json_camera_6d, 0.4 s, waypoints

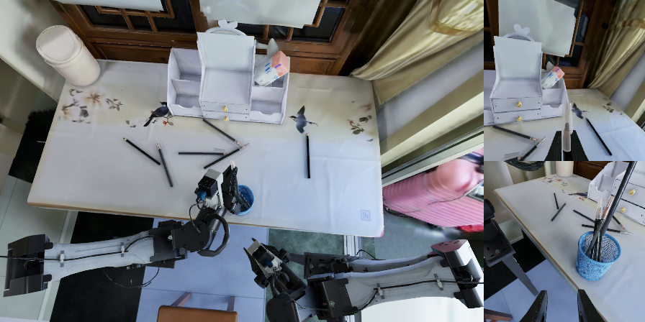R 25 223 683, -64 -49 59, 71 -68 21, 30. L -23 24 629, 41 -87 29, 90 32 -30, 10. Camera 885, 0 -30 -95
{"right": {"position": [0.025, 0.223, 0.683], "rotation": [-0.297, -0.549, -0.782, 0.706, -0.677, 0.207], "gripper": 0.030}, "left": {"position": [-0.023, 0.024, 0.629], "rotation": [-0.166, -0.386, -0.907, 0.899, 0.319, -0.301], "gripper": 0.010}}

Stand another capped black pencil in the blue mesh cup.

{"right": {"position": [0.025, 0.223, 0.683], "rotation": [-0.297, -0.548, -0.782, 0.706, -0.677, 0.206], "gripper": 0.030}, "left": {"position": [-0.022, 0.056, 0.673], "rotation": [-0.168, -0.365, -0.916, 0.902, 0.317, -0.292], "gripper": 0.003}}
